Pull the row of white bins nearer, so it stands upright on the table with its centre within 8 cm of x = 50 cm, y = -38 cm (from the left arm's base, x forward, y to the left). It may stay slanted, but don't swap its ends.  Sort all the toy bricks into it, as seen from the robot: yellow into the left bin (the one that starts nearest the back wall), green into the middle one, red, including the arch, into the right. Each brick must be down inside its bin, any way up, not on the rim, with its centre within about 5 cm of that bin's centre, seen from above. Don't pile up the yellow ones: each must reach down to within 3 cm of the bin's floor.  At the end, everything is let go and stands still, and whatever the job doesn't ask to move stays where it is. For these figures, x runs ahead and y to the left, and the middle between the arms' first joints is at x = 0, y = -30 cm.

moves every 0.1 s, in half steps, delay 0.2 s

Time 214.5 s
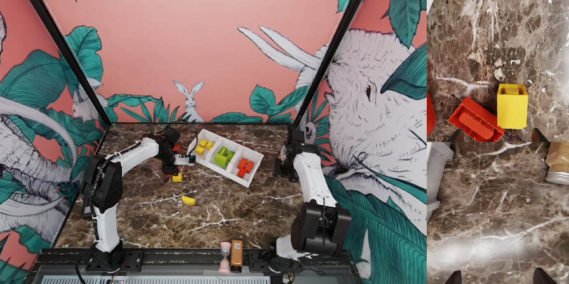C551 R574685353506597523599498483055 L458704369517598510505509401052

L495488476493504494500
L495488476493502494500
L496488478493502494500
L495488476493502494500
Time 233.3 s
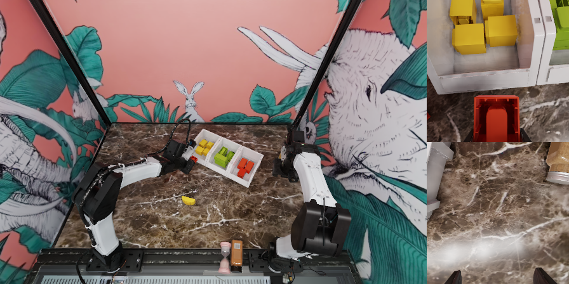C551 R574685353506597523599498483055 L477701380537576554582500443030

L585490508505492496490
L585490508505492496490
L585490508506494498490
L587488509507494497490
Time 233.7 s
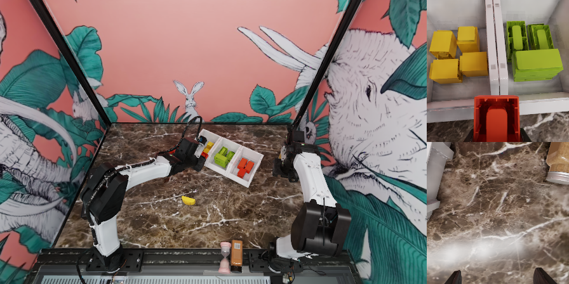C551 R574685353506597523599498483055 L491695381540571558583499444030

L588490507507494497490
L588494507507494497490
L586498507506494498490
L588502507506494498490
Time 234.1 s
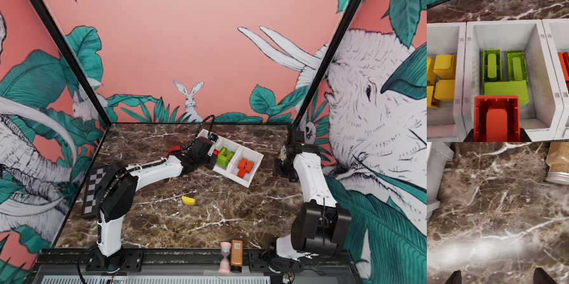C551 R574685353506597523599498483055 L505690382542566562584499445030

L589504508507494497490
L590508506507494497490
L590514506506494498490
L592520505506494500490
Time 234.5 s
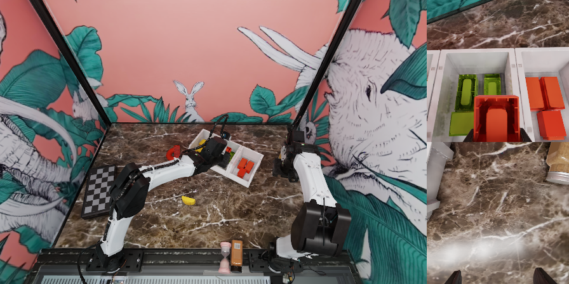C551 R574685353506597523599498483055 L519686383544561566584498446030

L590524506506494500490
L581538505506494500490
L571550505504494500490
L557556504503496501490
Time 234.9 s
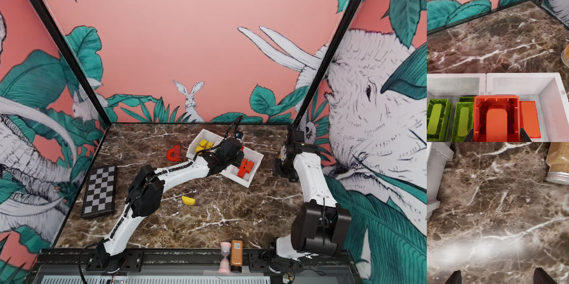C551 R574685353506597523599498483055 L534685384545556570585496447030

L547552505503496503490
L539544502
L532540500
L525540497
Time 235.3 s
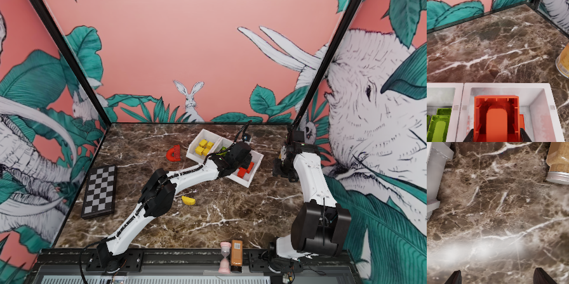C551 R574685353506597523599498483055 L542690386545553571586496449030

L519546495
L518548495
L518548495
L519546495
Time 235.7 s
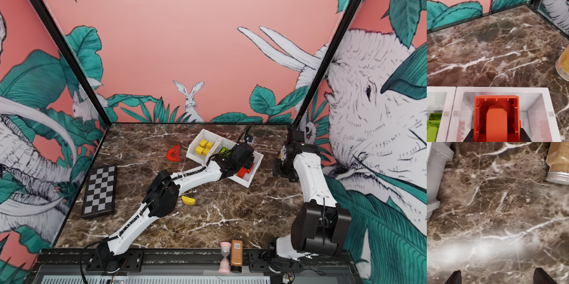C551 R574685353506597523599498483055 L544692387545553572586497449030

L519540493
L519534493
L519526493
L518524495
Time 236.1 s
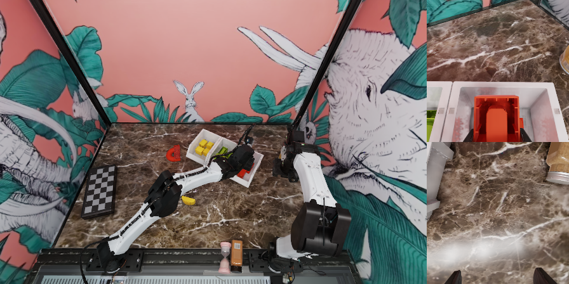C551 R574685353506597523599498483055 L545695387544554572586497449030

L518522495
L516524496
L515526494
L515526494
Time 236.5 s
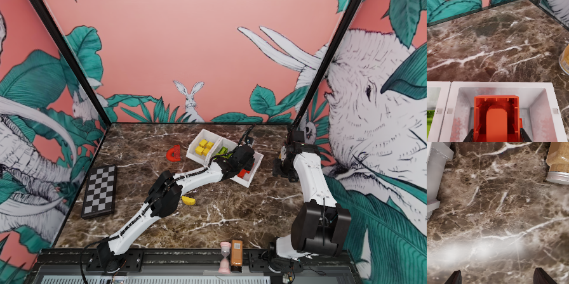C551 R574685353506597523599498483055 L545695387544554572586497449030

L515526494
L515526494
L515526494
L515526494
L513524495
L509514496
L504500500
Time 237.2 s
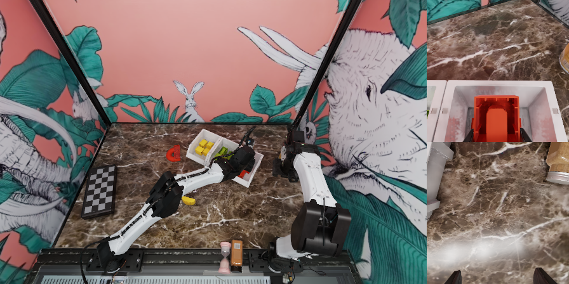C551 R574685353506597523599498483055 L546698386543554572586498449030

L501490504
L500488504
L501490504
L501490504
L501490504
L501490504
L500492504
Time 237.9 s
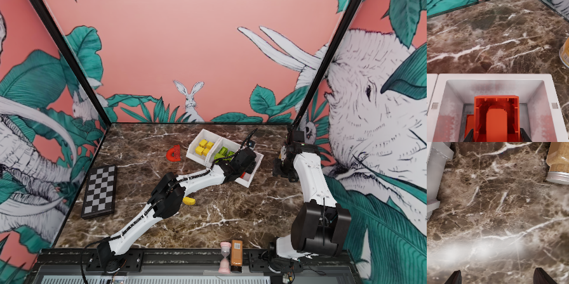C551 R574685353506597523599498483055 L547699385543554572586498449030

L499494503
L499496503
L499496503
L499496503
L496518500499498503490
L491540499498498507490
L489556498497498508490
L487572494494498511490
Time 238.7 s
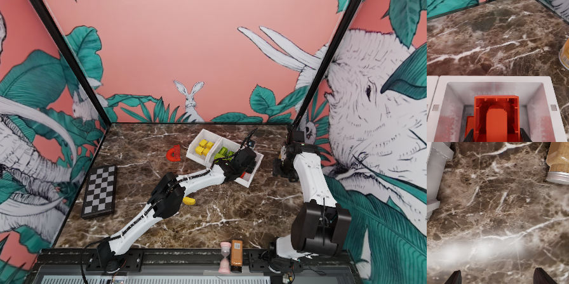C551 R574685353506597523599498483055 L547699386543554572586498449030

L486574492492498514490
L487566494494500511490
L489548494495500508514
L492532495496500506511
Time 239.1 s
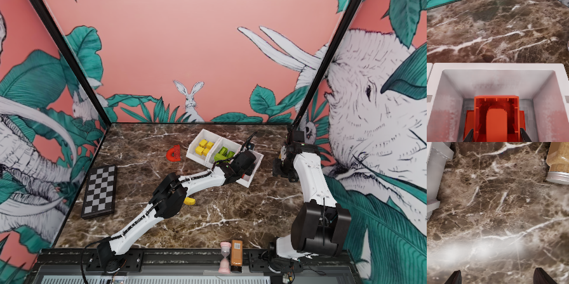C551 R574685353506597523599498483055 L546707386541557572587501450030

L494522496498500505509
L494522496
L494522496
L494522496
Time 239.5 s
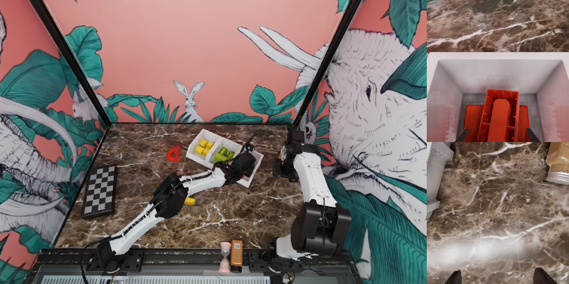C551 R574685353506597523599498483055 L546708385540557571587501450041

L497472497501500497500
L500420500506500489500
L500392500509500486509
L503360501512500480509
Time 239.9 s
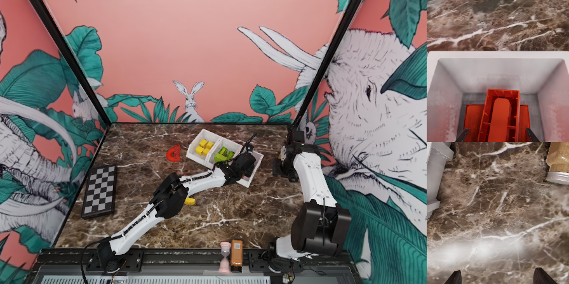C551 R574685353506597523599498483055 L545708385540557571587501450040

L476340505511498479505
L476360505508498482500
L449370507505498485500
L433408511498494488500
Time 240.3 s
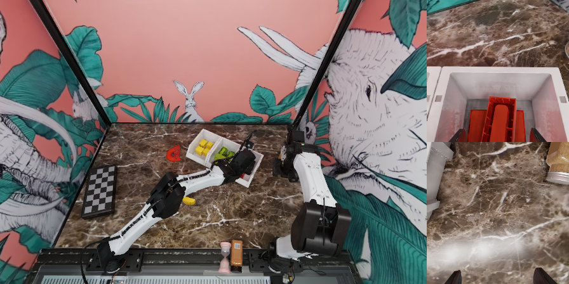C551 R574685353506597523599498483055 L545699385542555573587499450049

L407442514487490494500
L401454521483488496500
L426456514487492494500
L427462505485492495500
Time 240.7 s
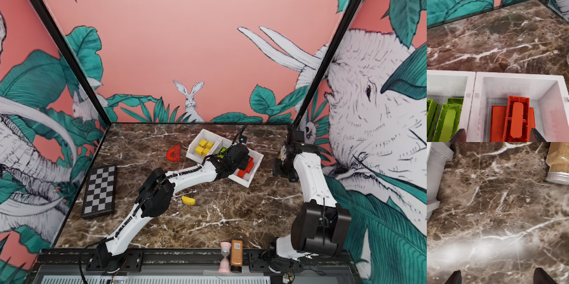C551 R574685353506597523599498483055 L536692386540555573589497454049

L423466500483490496500
L409470499478488498500
L427464500483490496500
L420464505483488496500
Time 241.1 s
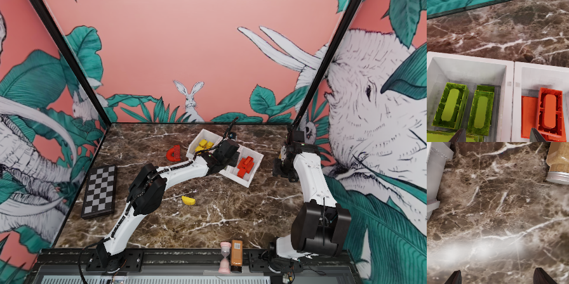C551 R574685353506597523599498483055 L524692388535562571591494460049

L415472503480486499500
L406480500477484500500
L424476497483488500500
L419480497481486501500
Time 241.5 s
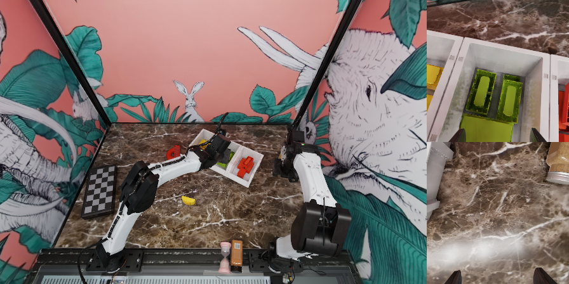C551 R574685353506597523599498483055 L513693390529568567594492468049

L417482496479484502500
L406486496477482502500
L419480497483486500500
L417482496483484500500
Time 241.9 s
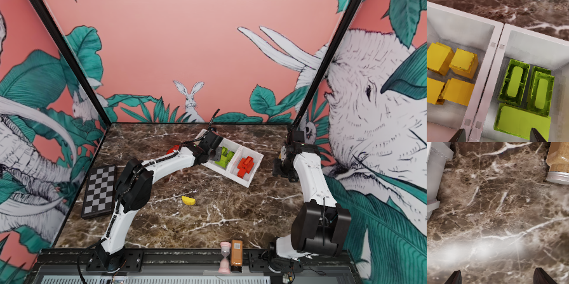C551 R574685353506597523599498483055 L502695392521575563597492476049

L417484496481484501500
L408490495477480502500
L423484495484484502500
L421482496484482502500
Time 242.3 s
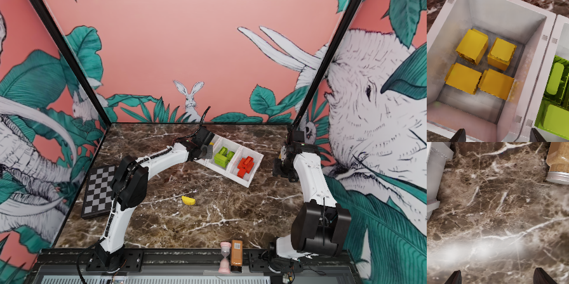C551 R574685353506597523599498483055 L489698394513581557599493488049

L419480497485482501500
L409482499484480502500
L425478499487484501500
L423478502487484501500
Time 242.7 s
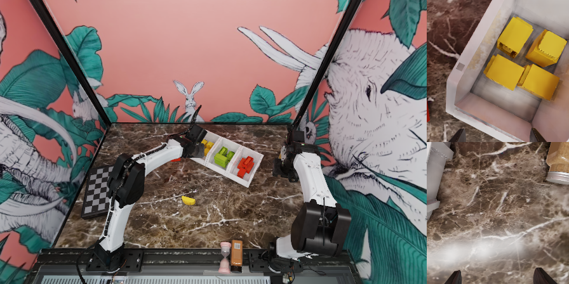C551 R574685353506597523599498483055 L479701396506585552600496496049

L428478502489486500500
L430480501489486500500
L433480504492486501500
L451478500494490500500
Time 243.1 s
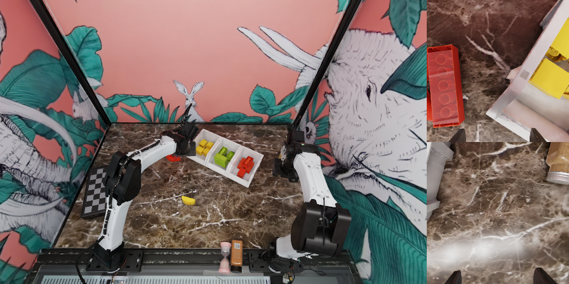C551 R574685353506597523599498483055 L468703398499588547600498505049

L465482498494492500500
L473490497494494500500
L472494500494492500500
L470502499494492500500
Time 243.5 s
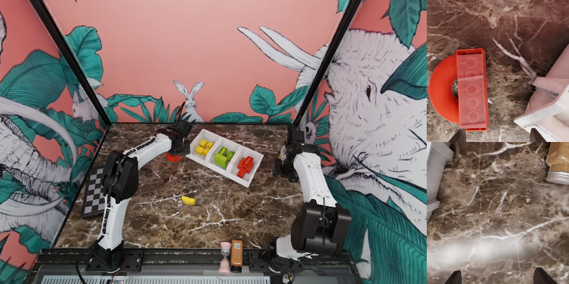C551 R574685353506597523599498483055 L461703399496589545599500510049

L471508498492492501500
L473512497492494501500
L473514497491494504500
L473512497493494503500
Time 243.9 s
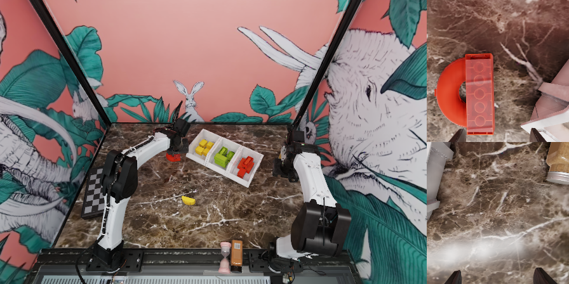C551 R574685353506597523599498483055 L459703401495589544599500513049

L477506496492496501500
L481500495494496500500
L483498496494496500500
L486498492494498500500
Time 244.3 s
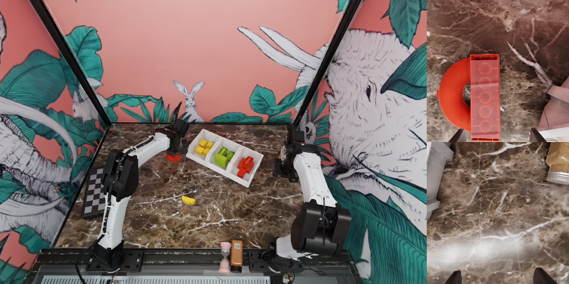C551 R574685353506597523599498483055 L457705401493590543599501514049

L486498492494498500500
L486498492494498500500
L486498492494498500500
L486498492494498500500
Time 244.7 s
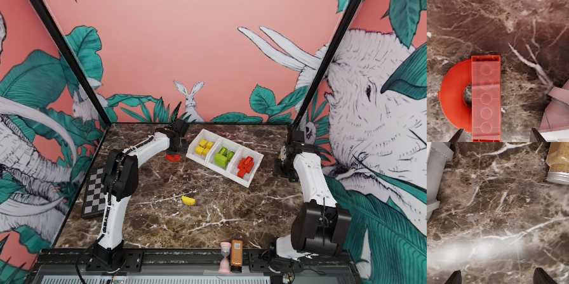C551 R574685353506597523599498483055 L457705401493590543599501515049

L486498492494498500500
L486498492494498500500
L489498494
L493498494
L500500494
L503498497
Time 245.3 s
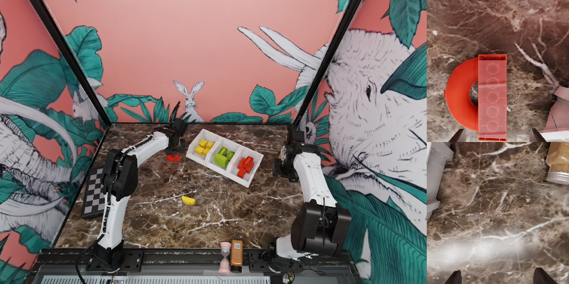C551 R574685353506597523599498483055 L455705401492591541599501516049

hold
hold
hold
hold
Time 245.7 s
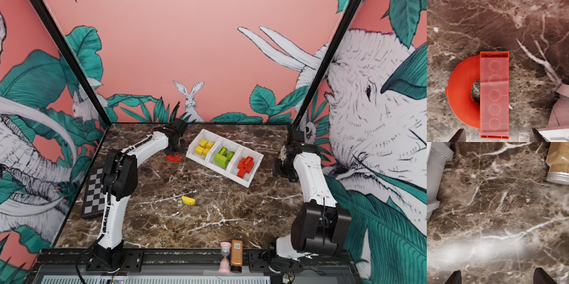C551 R574685353506597523599498483055 L455705400492591540599502516049

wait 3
L498526511
L496554523
L496554523
L493566526
L491564527
L492560529
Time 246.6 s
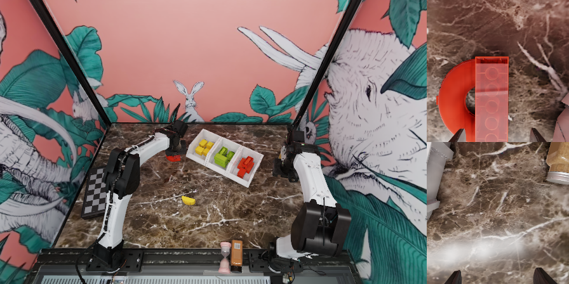C551 R574685353506597523599498483055 L455711403492591540599501516049

L494556528
L495534521504504500460
L499516513504504500460
L497510508503504501469
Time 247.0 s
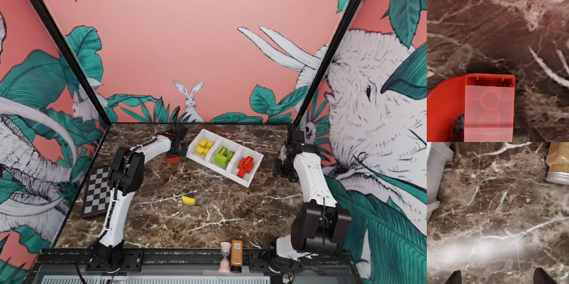C551 R574685353506597523599498483055 L454719406492592539599501517040

L495512504501504502469
L494514502499504503469
L497484503503504501490
L501454504507504497490
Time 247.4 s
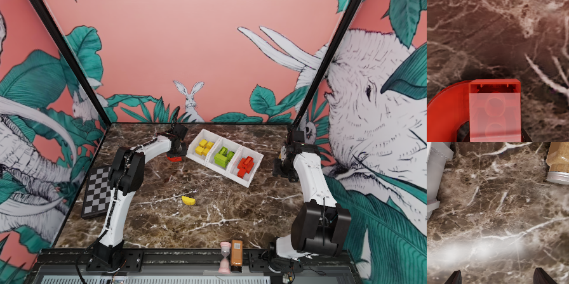C551 R574685353506597523599498483055 L454719407493591541599500517031

L510408503510506494490
L519366499514510492490
L542334488515518488490
L539356491515516488490
L555368477510520487490
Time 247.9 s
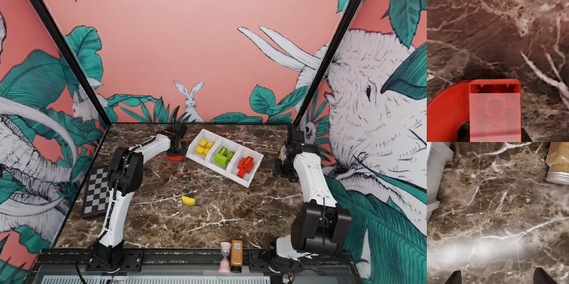C551 R574685353506597523599498483055 L455713406495591541599498515031

L577398455504526488490
L597406441499530487490
L604412441503530486490
L598412447505528485490
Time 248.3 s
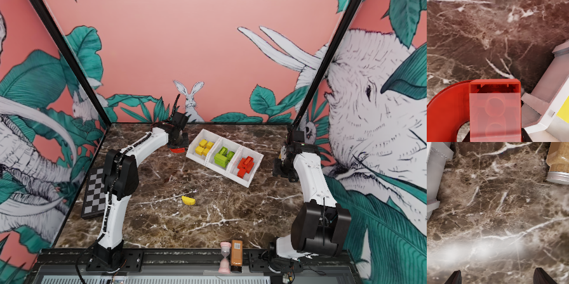C551 R574685353506597523599498483055 L463697404505589545599491507031

L585420454507524484490
L555434470506516489490
L556442472508516488490
L565442468510518487490
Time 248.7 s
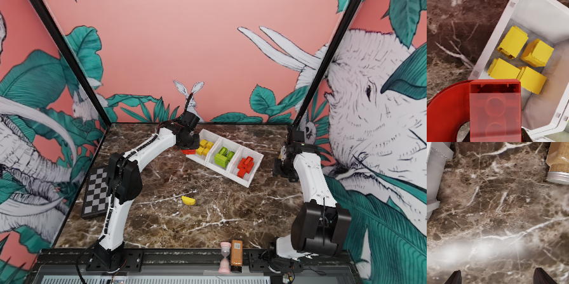C551 R574685353506597523599498483055 L480689396517589542599485493031

L581440465511520485490
L568440471511516485490
L572436474513516484490
L572438476514516482490
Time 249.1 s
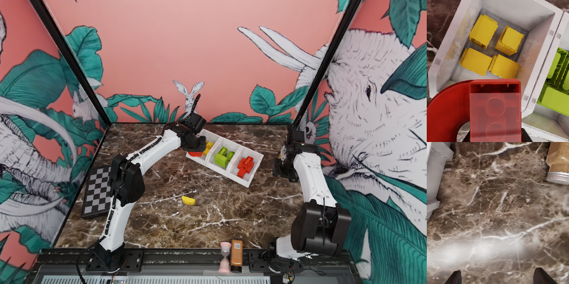C551 R574685353506597523599498483055 L490688391523588541597481485031

L584436474516516481490
L567444480515512483490
L576444479516514481490
L578450481516514481490
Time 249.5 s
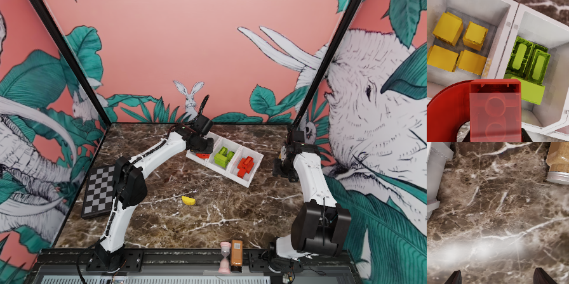C551 R574685353506597523599498483055 L498685387529587541595478479031

L588452477515516479490
L573456483514512482490
L579464482514514482490
L583476483515514483490
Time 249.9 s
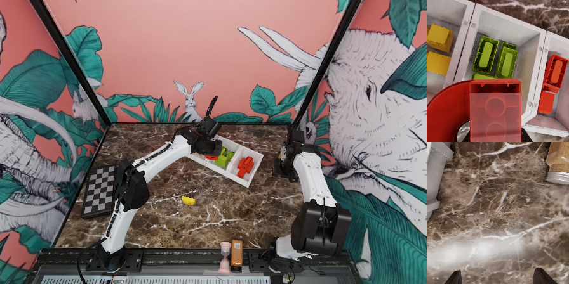C551 R574685353506597523599498483055 L508681383537583542592474471031

L593482481514514482490
L578488485511512485490
L580500484511512485490
L580504486513512484490
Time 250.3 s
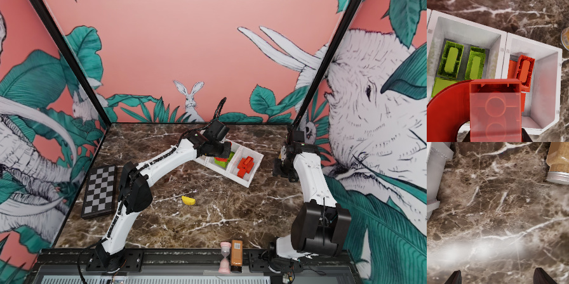C551 R574685353506597523599498483055 L519678378545579543588470464031

L595504485515512483490
L577502488511510485490
L574512491512510487490
L563516497512508487490
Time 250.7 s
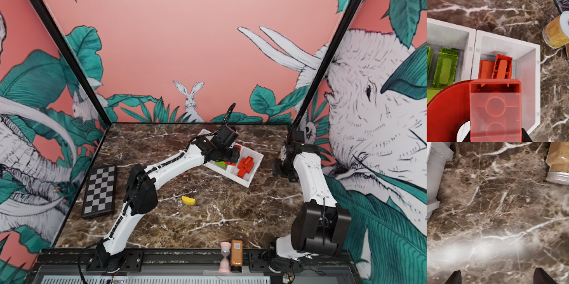C551 R574685353506597523599498483055 L530681375550575542585467458031

L564520499514508486490
L558522501512508487490
L552518497511508489490
L542516499509508490490
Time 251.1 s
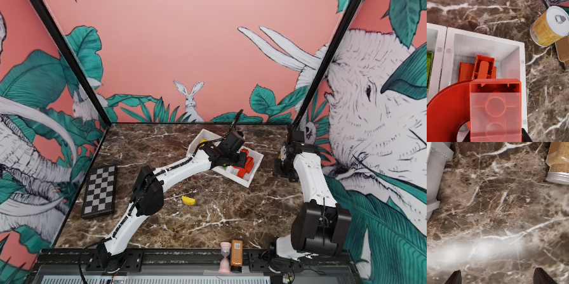C551 R574685353506597523599498483055 L537686373554573542582465454031

L536514503509506490490
L531512507509506490490
L528512506510506492490
L525518503509506495490
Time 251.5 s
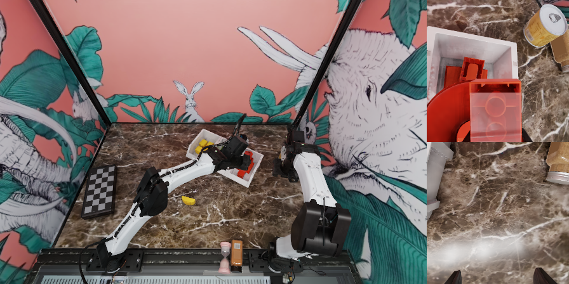C551 R574685353506597523599498483055 L542689373557570543580464452031

L524522501509508495490
L522524502507508495490
L519520499507508497490
L516516498506506498490
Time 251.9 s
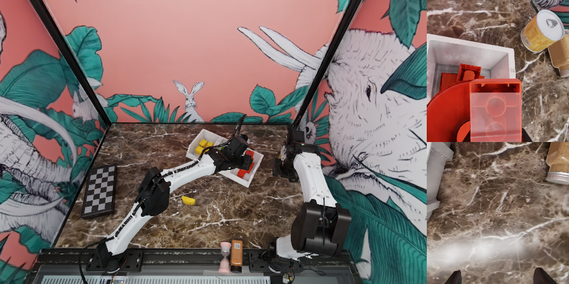C551 R574685353506597523599498483055 L543690374559568544579463451031

L515510499506506498490
L514508497506506498490
L514510497506506498490
L514508497506506498490
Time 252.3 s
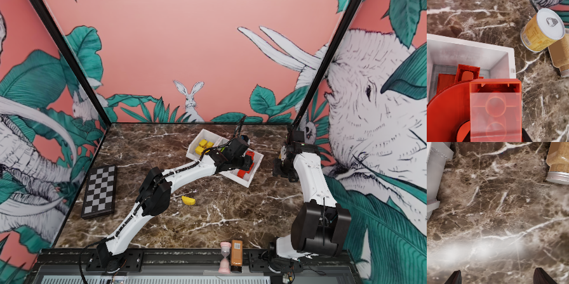C551 R574685353506597523599498483055 L544691374559568544579463450031

L514508497506506498490
L512510498506506498490
L514510497506506498490
L512510498506506498490
L511510496504506500490
L511512496504506500490
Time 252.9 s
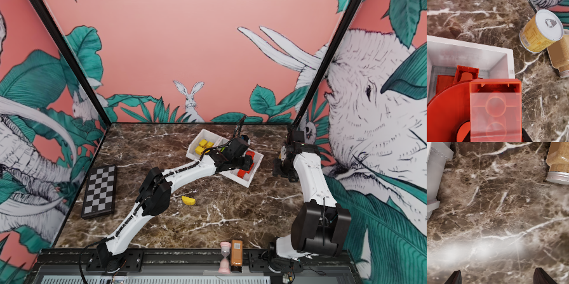C551 R574685353506597523599498483055 L544691375560567544578463450031

L511512496504506500490
L511510496504506499490
L511508496504504499490
L509508496504504499490
L509506496506504498490
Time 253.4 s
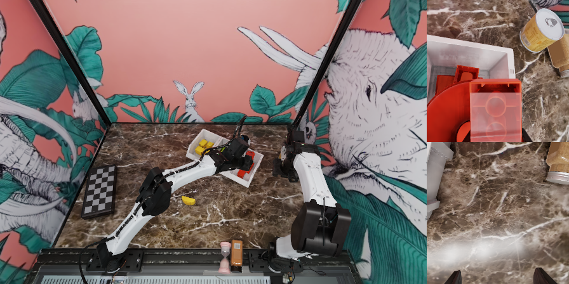C551 R574685353506597523599498483055 L544691375560567544578463450031

L509506496506504498490
L511508496504504499490
L511504496506506498490
L512502498506506498490
L512500498506504498490
L512502498506504498490
L512502498506504498490
L512502498506506498490
L510518505504508500490
L509536512503510503490
L508546516502510506490
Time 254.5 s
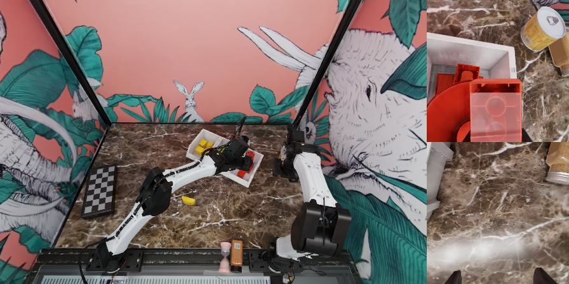C551 R574685353506597523599498483055 L544692374560567543578463450031

L508548514502508506490
L501534515503506503490
L499522513503504503490
L502508512504504500515
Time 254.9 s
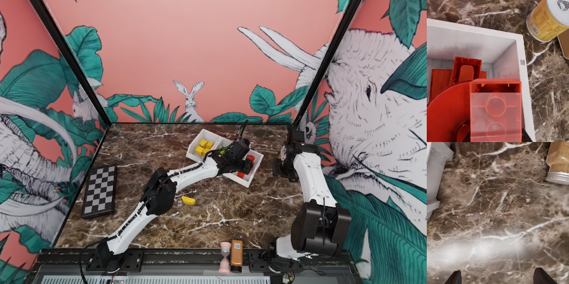C551 R574685353506597523599498483055 L545700375558570540578465448031

L504506509504504499515
L505504507504504499513
L504502505
L503502507
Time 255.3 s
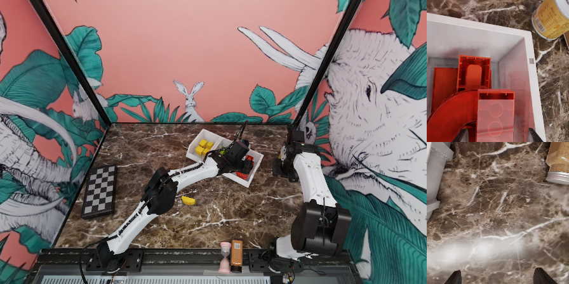C551 R574685353506597523599498483055 L545701375558571540578465448045

L503502507
L505472507509504495509
L506442504512504491509
L508414503514504486505
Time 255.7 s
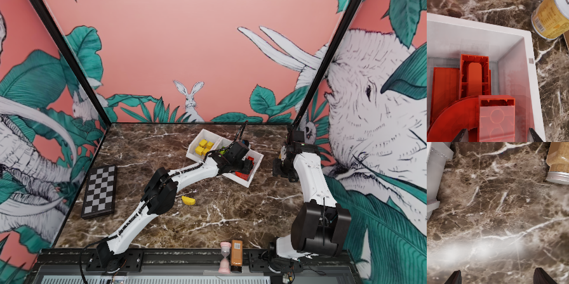C551 R574685353506597523599498483055 L545701375558571540578465448047

L508404503514504486500
L510380498517504483500
L511360496520506479500
L487356494518504480500
